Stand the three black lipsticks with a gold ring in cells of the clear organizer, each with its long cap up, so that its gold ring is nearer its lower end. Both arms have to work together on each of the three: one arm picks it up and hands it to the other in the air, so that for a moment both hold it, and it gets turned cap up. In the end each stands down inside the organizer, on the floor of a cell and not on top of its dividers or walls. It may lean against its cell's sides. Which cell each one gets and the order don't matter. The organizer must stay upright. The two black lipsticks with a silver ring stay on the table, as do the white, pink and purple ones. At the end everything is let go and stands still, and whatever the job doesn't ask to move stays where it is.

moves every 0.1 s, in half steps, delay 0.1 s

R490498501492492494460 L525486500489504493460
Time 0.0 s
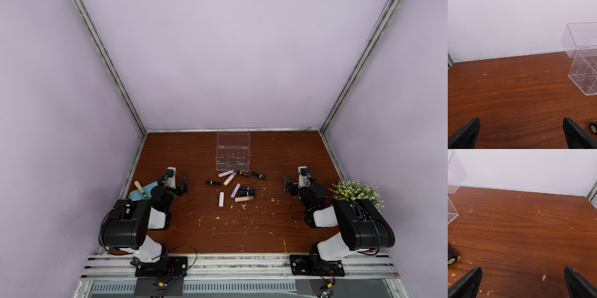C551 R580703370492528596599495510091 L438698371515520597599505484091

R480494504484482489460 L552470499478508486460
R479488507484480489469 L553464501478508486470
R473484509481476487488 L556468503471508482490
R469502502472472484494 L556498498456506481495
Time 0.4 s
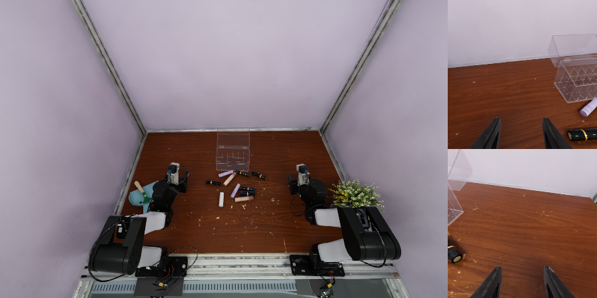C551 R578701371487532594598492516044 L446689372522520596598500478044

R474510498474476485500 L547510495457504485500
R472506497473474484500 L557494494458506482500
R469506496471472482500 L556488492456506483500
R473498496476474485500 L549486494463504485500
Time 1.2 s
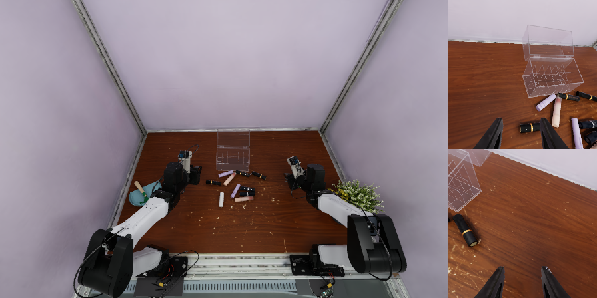C551 R572699374474556579591485540041 L465681372535544582593477472042

R467506490470470485500 L564478489460508482500
R470506491473472488500 L558482489465508482500
R468502494472470486500 L561474488464510480500
R468504487470470485500 L565474485461510479500
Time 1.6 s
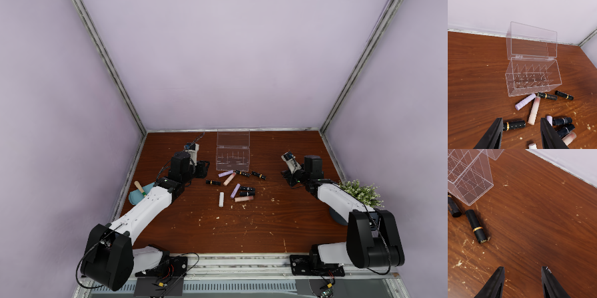C551 R568698375470566569584484552041 L474676373543552574590466472042

R471504489475472487500 L559476489465510484500
R468502487475472487500 L565470485465512482500
R470504485470470487500 L568470484462512481500
R471504489473472488500 L560474484466510482500
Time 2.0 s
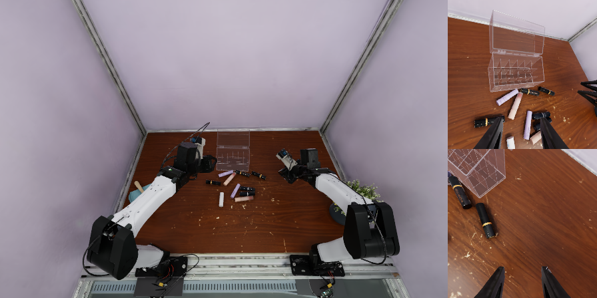C551 R564697375467575557576485563041 L483671373551558564585455474042

R471502489473472488500 L564468483466512482500
R471506482470470487500 L568466482462512481500
R473504482473474488500 L561468486467510484500
R471506482470470487500 L539482483475508487500
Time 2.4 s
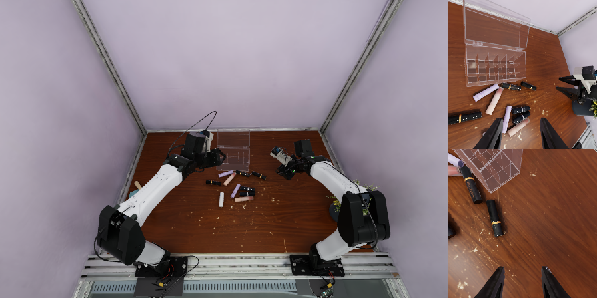C551 R560697377466583544567488573041 L494665373559561553579444476042

R470508480467468484500 L515500480481504494500
R466514486464466480500 L506504485486502496500
R465522484464466480500 L506498492493502498500
R472534480470476485500 L505494496
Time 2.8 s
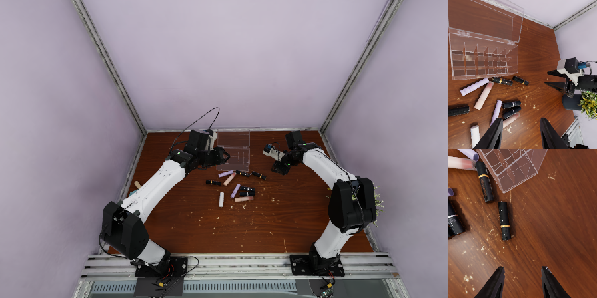C551 R554697379467590529555493583041 L496665371562563547577440479042

R482538477478486491500 L503492497
R489536479485492492500 L506492498
R489528487491496497500 L506492498
R492522490493496498500 L506492498
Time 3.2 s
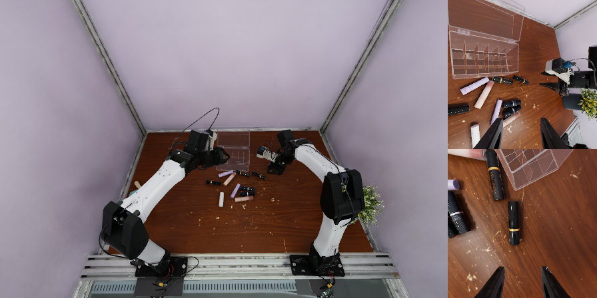C551 R551701378469593519548498588041 L496665371562564546577440480042

R495524491493498498500 L506492498
R496526493493498498500 L506492498
R493532492493498498500 L506492498
R493534492493498498500 L504492499
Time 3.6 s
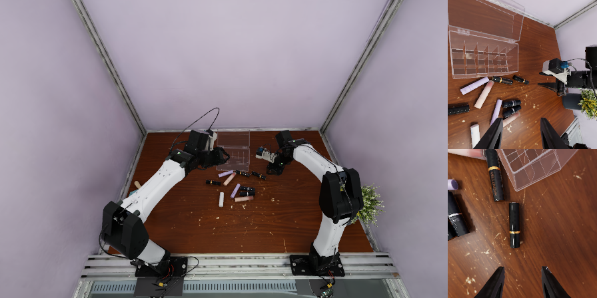C551 R550702378470593519547498588041 L496665371562564546577440480042

R493532492493498498500 L504494499
R496524493 L502496499
R497518492 L502496499
R499516490 L502496499
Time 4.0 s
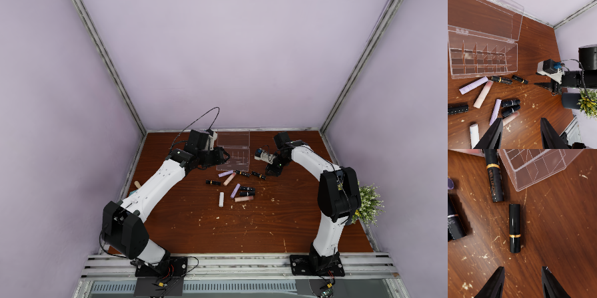C551 R549705378470594518547498588041 L497664371562564546577439480042

R498516488494500500500 L503496501
R499514490494500500500 L503496501
R499510492 L503496501
R499508492 L502496499
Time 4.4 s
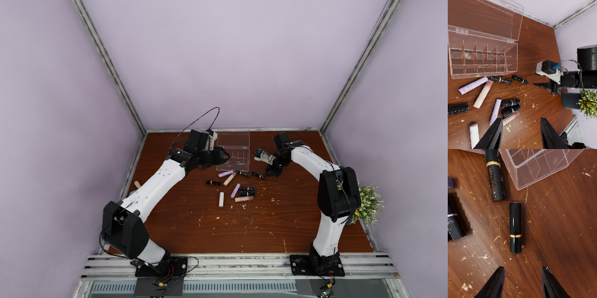C551 R549706378470594518547498588041 L497664371562564546577439480042

R499508492 L502496499
R499508492 L502496499
R499508492 L502496499
R499508492 L502496499
R498506494
R498506494
R498504494
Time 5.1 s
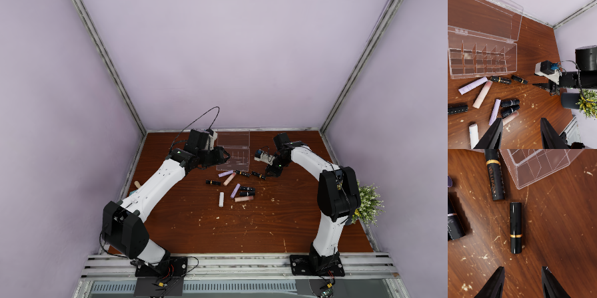C551 R549707378470594517547499588041 L497664371562563546577439480042

R498500494
R498500494
R498500494
R498500494
R498500494
R498500494
R498500494
R499500496
hold
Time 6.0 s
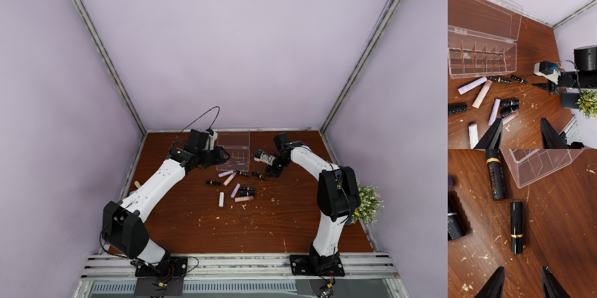C551 R549707377470594516547499588041 L497664371563563545577439480042

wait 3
R492510501
R485522501
R480534503
R478538505
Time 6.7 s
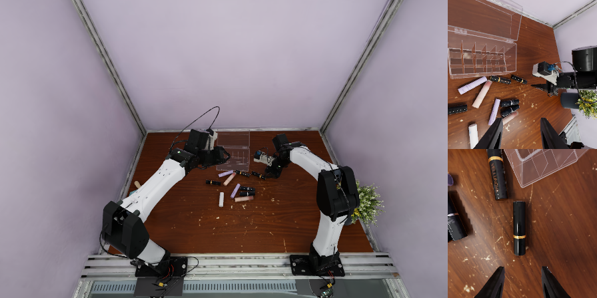C551 R548709376471594515547501588041 L497664371563563545577439480042

R484526509
R488520515506502500500
R489518516507502502500
R490520514506500500500
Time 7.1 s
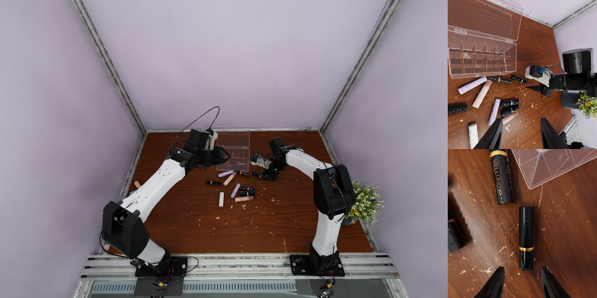C551 R545714376470594514546502589041 L497664371563563545577439480042

R491522511
R492518513
R494516513
R496516512
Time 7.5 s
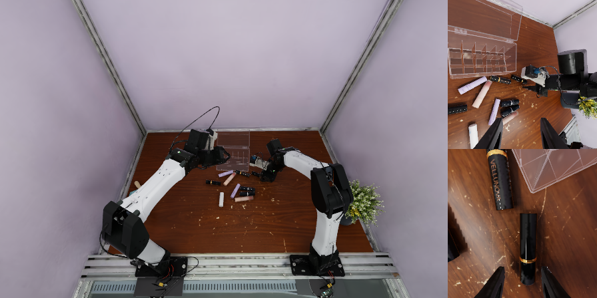C551 R544717376470594514546502589041 L497664371563563545577439480042

R496518512
R497512511
R499508511
R501502510
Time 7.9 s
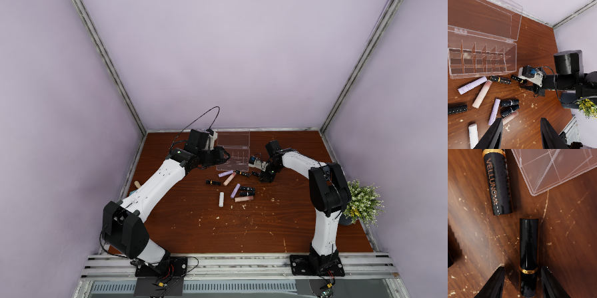C551 R543719377470594514546502589041 L497664371563563545577439480042

R503502509
R503502508
R503502508
R503502508
R503502508
R503502508
R502502506
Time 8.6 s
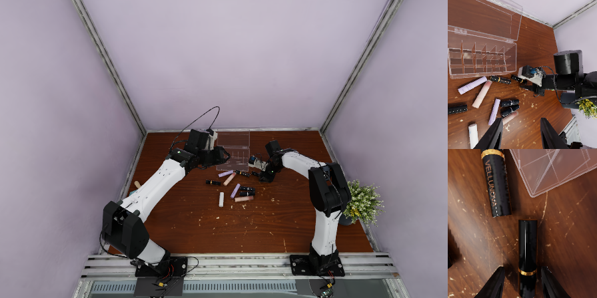C551 R543719377469594515546501589041 L497664371563563545577439480042

R504502505
hold
hold
hold
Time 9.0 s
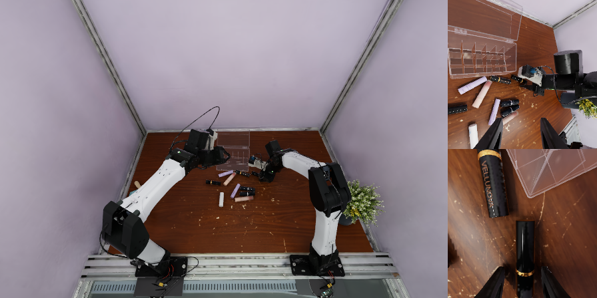C551 R543719378470594515546500589041 L497664371563563545577439480042

R503500501500500500460
R500500500500500500460
R501500502500500500482
R500500500500500500483
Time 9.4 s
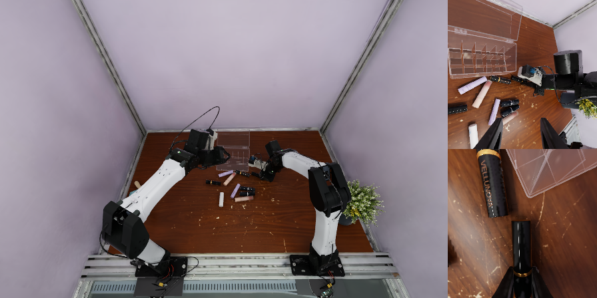C551 R543719378470594516546500589018 L497664371563563545577439480042

R502500499500500500483
R499482504504500501490
R498466507509500503490
R502444506509500503490
R505420503509500501490
R500394500512498511490
R490374501515496518490
R475376500520494534490
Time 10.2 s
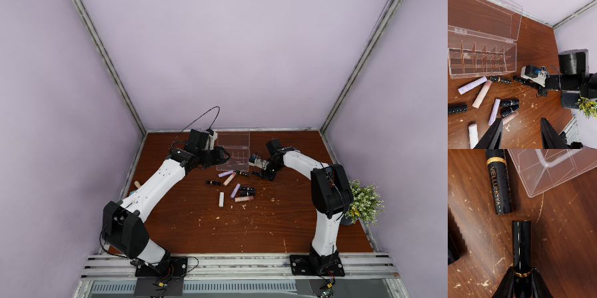C551 R543714377469594516546500589018 L497664371563563545577439480042

R463386497521490544490
R451402493523488549490
R441414492522486554490
R430420494525486557490
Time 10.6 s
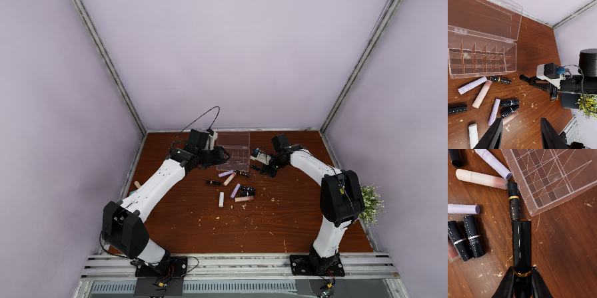C551 R539702376454586522544501590018 L497664371563563545577439480042

R424416500526486559490
R421412503528486560490
R418406506531486561490
R434416505528488547490
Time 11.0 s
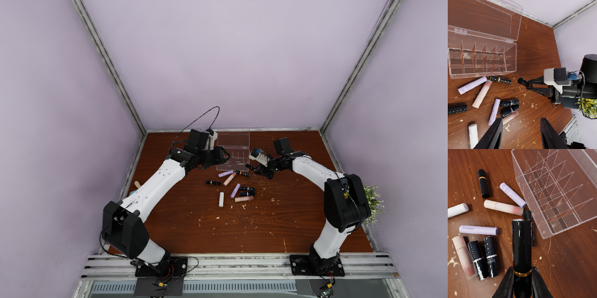C551 R531698374434571525540505592018 L497664371563563545577439480042

R438416504528488546490 L508508506
R445416506527490544490 L512514511
R448418503527490542490 L517520513
R461424503523492532490 L513512513
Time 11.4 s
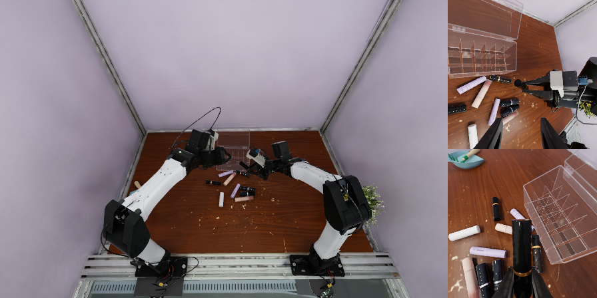C551 R523695374422557527536506593018 L498665371563564544577439480042

R465424503523492530490 L508506512
R470426504522492528490 L506504513
R470432499520492527490 L506506513
R472434499519492525490 L506510511
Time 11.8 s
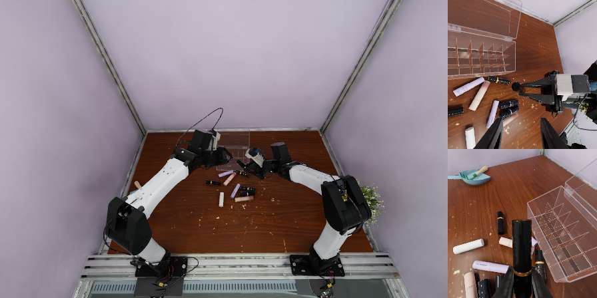C551 R519691375416546528534506594018 L500667372563564544576439479042

R474438498518494523490 L504508511
R474442498518494521490 L504508511
R476446497518494521490 L504510511
R480448498516494518490 L501508510
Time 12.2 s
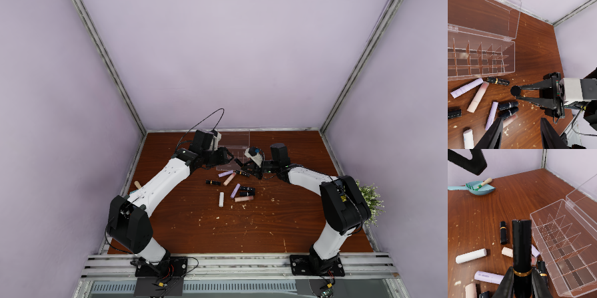C551 R516688374412539528533505594018 L501667372563564544576439479042

R487456498513494513490 L501506508
R491460499511496509490 L498504507
R493464498511496507490 L498504507
R494466500511496507490 L498504507
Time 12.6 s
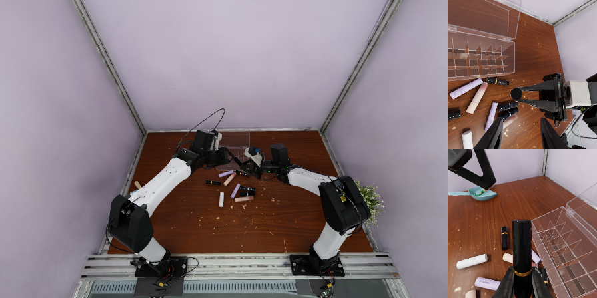C551 R514687374411535529532504595018 L501668373564564544576439479042

R496466499511496507490 L498504507
R496466499511496507490 L498504507
R495468497511496507490 L498504507
R495468497509496508490 L498504507
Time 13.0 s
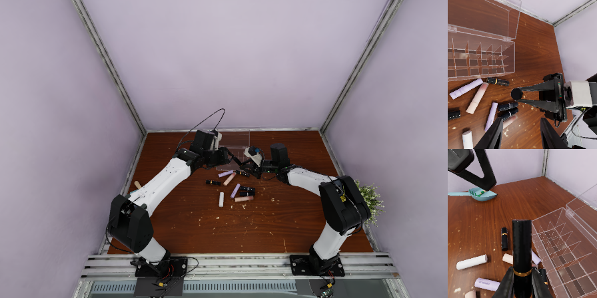C551 R514686374411535529532504595018 L501668373563564544576439479042

R495470497508496506490 L497504505
R495470497508496506490 L499506503
R497470497508496506490 L498506501
R495470497508496506490 L498508501
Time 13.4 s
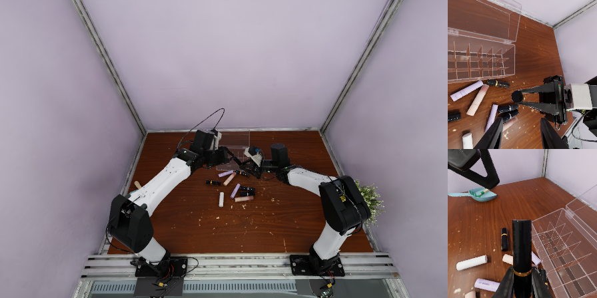C551 R514686374411534529532504595018 L501667373563563545576439479042

R495470497508496506490 L497508499
R495470497508496506490 L497508499
R495470497508496506490 L497508499
R497470499508496506490 L497508499
R497470499508496506490 L497508499
R497472499508498504490 L497508499
R498474501508498504490 L497508499
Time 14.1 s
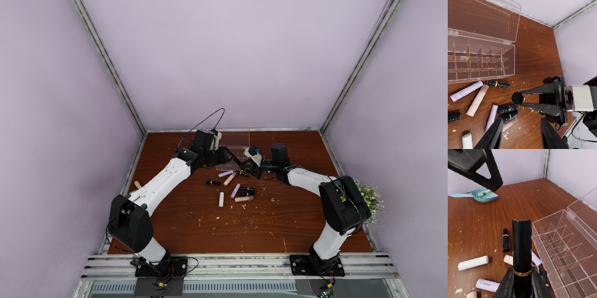C551 R514686374410534528531504595018 L501667374563563546576439479042

R499474503508500504490 L499508498
R499474503508500504490 L499508498
R499474503508500504490 L499504498
R499476503508500504490
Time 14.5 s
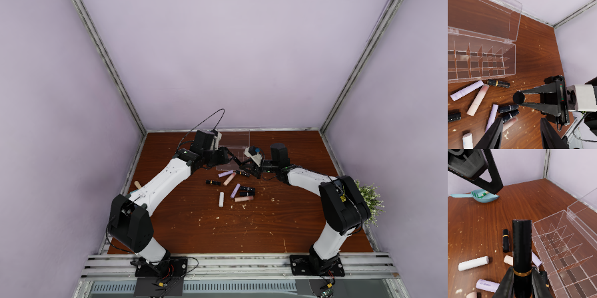C551 R514685374410533528531504595018 L501668373563563545576439479042

R498476501508500504490
R500478500507498502490
R500478500507498502490
R500478500507498502490
